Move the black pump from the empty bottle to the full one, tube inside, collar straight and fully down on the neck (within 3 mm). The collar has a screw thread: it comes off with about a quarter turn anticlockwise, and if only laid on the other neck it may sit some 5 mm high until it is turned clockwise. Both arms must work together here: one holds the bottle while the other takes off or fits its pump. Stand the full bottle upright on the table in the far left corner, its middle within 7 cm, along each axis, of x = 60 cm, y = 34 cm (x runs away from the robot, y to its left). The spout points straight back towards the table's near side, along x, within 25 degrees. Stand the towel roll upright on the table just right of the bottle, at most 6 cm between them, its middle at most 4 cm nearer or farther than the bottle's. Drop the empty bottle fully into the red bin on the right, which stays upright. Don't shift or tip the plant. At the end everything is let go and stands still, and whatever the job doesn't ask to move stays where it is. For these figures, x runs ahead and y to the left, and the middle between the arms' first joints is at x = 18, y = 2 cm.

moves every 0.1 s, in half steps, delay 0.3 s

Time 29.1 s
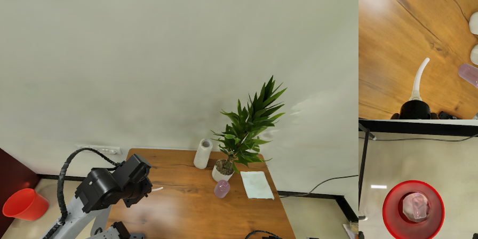C546 R669754266501581559600500498087 L476653305525592529575462555025

R503382583489512504500
R493386585488516507500
R467398584485522510500
R455406582481524512500
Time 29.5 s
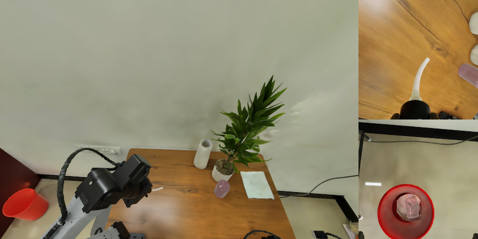C546 R673741273505583556600494499087 L476653305525592529575462555025

R437414579481524512500
R428422574480526510500
R423444555482526509500
R426464540485524510500
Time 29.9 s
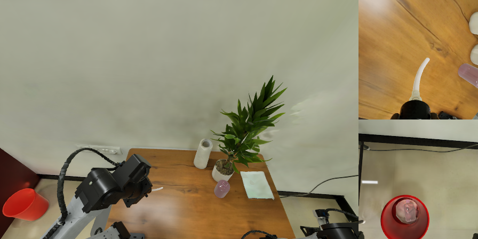C546 R670721289509585552600492496087 L476653305525592529574462555025

R432476529484524509500
R453490517488520507500
R449490514491518504500
R445490513492516501500
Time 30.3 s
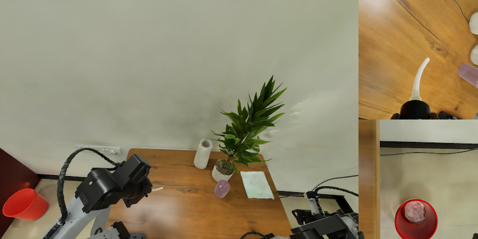C546 R658708301510588547599493492087 L476653305525592529575462555025

R431486521493514499500
R449488518495512498500
R451492511497514497500
R447498506499514498500
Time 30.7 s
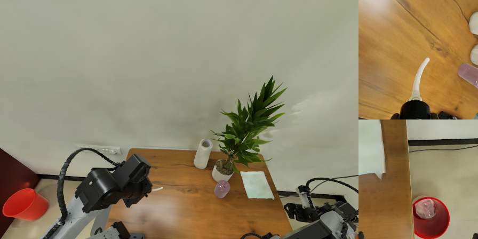C546 R647704305509589544599495489087 L476653305525592529574462555025

R429498511500512496500
R450496509500512496500
R451498507503514497500
R449502503506514498500
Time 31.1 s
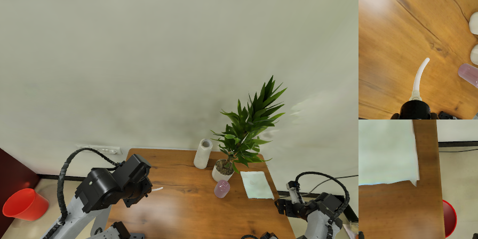C546 R634701308510589545599495489087 L476653305525592529574462555025

R433502505509512494500
R453498506509512494500
R455500505509516496500
R454502503512518497500
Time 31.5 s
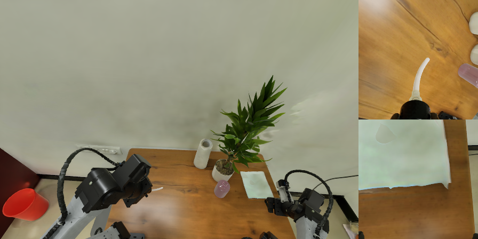C546 R623700309509588547599495490087 L476653305525592529574462555025

R437504504516514496500
R459498506517518495500
R466496507522524496500
R464500508524528495500
